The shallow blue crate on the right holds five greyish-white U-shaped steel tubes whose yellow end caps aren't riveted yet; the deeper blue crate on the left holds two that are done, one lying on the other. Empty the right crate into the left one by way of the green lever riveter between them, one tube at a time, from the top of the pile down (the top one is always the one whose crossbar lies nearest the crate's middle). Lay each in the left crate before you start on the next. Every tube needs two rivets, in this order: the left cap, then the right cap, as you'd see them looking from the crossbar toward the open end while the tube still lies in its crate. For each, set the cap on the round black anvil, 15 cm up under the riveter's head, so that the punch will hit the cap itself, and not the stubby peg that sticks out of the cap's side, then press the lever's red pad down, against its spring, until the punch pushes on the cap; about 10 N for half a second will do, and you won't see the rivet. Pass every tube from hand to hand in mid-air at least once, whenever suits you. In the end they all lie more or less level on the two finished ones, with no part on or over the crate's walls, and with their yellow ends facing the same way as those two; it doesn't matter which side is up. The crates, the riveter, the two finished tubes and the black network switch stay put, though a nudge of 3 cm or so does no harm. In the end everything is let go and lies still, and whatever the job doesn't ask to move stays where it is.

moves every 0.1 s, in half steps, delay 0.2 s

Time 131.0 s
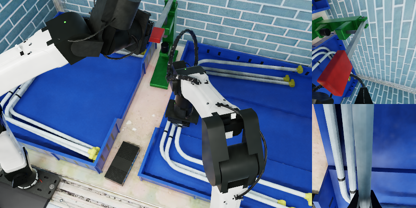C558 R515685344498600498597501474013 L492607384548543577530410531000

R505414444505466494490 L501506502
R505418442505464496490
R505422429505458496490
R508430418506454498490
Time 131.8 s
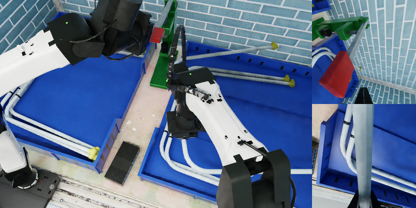C558 R515667326498600496600503507013 L492608384547543577530410532000

R525460425510442499490
R537464436511440501490
R545468442511438501490
R556470451509438501490
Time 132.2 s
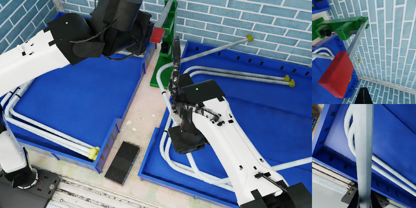C558 R517663314497600496595504531013 L492608384547543577530410532000

R564474457509438501490
R573478460508436500490
R577480459508432500490
R583482463508432498490
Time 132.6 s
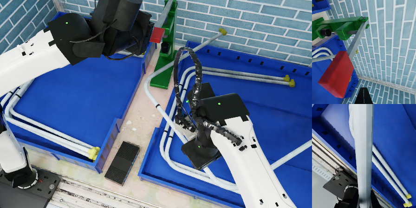C558 R526660306495600497583506555013 L492608384547543577530410532000

R586486467507434496490
R563488480509446495490
R564490482509448495490
R570490482509448495490
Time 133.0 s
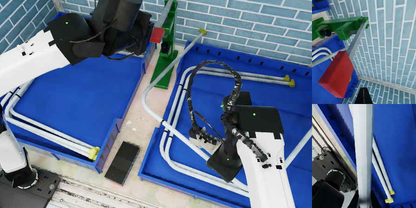C558 R539659300495600496568506573013 L492608384547543577530410532000

R557490486507458496490
R558490486507460496490
R553490488508460498490
R547490489508468498490
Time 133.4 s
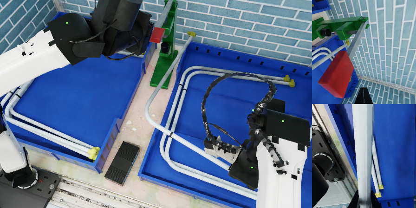C558 R549659297496600496555505583013 L492608384547543577530410532000

R542490493508472498490
R537490499508474498490
R536490501508478498490
R526490504508484498490
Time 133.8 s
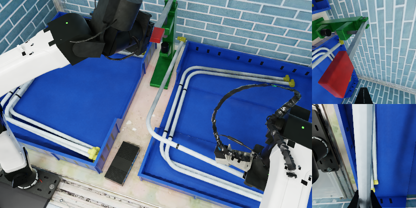C558 R556659293496600496545506589013 L492608384547543577530410532000

R523488507507486496490
R521486506507488496490
R523486505507490496490
R523484505507492496490
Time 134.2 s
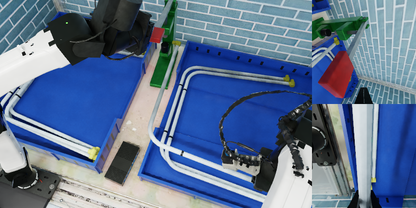C558 R560660292496600495539506592013 L492608384547543577530410532000

R517482507509494495490
R515482508507494496490
R516482505507496496490
R513482507507496496490
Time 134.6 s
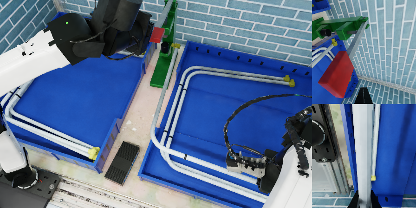C558 R563660291496600495537506593013 L492608384547543577530410532000

R511482507507498496490
R506482511507498496490
R506482511507498496490
R506482511507498496490
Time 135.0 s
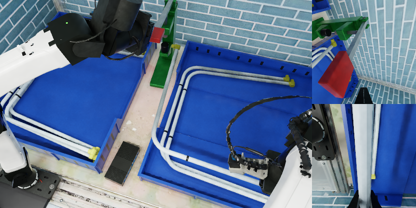C558 R564660291496600495536506593013 L492608384547543577530410532000

R506482511507498496490
R502486508506500498490
R499492504
R496498501
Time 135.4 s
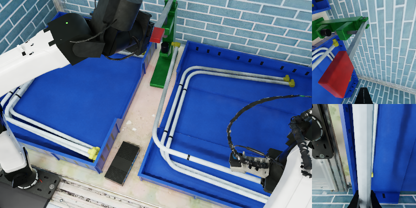C558 R565659292498600496535504593013 L492608384547543577530410532000

R496498501
R496498501
R496498499
R496500499
R496500499
hold
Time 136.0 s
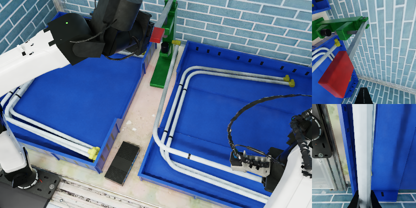C558 R565658292498600497535503594013 L492608384547543577530410532000

hold
hold
hold
hold
R487502504500506500490
